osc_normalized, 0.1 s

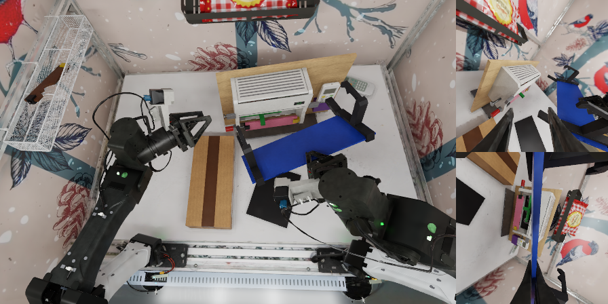R 211 -132 334, 83 26 -50, 43 28 86, 4. L 318 121 324, 59 -80 -8, -62 -52 58, 51. Camera 0 5 853, 39 8 -92, 3 -100 -8

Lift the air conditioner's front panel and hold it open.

[-0.013, 0.034, -0.060, -0.002, -0.041, -0.014, 1.00, 0.007, 0.015, -0.030, 0.054, -0.049, 0.000, -0.11]
